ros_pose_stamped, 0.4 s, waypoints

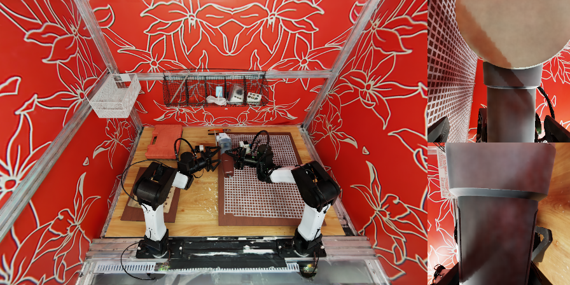R 373 0 168, 30 95 -8, -6 -6 -100, 54. L 394 42 149, 50 -86 -3, 10 3 99, 94. Camera -136 63 872, 65 1 -76, 0 -100 -1
right_pose: {position: {x: 0.3730, y: -0.0001, z: 0.1676}, orientation: {x: -0.723, y: 0.124, z: -0.091, w: 0.674}}
right_gripper: {position: 0.0545}
left_pose: {position: {x: 0.3939, y: 0.0421, z: 0.1486}, orientation: {x: 0.682, y: 0.223, z: 0.146, w: 0.681}}
left_gripper: {position: 0.0937}

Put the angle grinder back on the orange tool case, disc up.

right_pose: {position: {x: 0.3711, y: -0.0008, z: 0.1979}, orientation: {x: -0.692, y: 0.078, z: -0.138, w: 0.704}}
right_gripper: {position: 0.0134}
left_pose: {position: {x: 0.4176, y: 0.0091, z: 0.1656}, orientation: {x: 0.663, y: 0.221, z: 0.166, w: 0.696}}
left_gripper: {position: 0.0942}
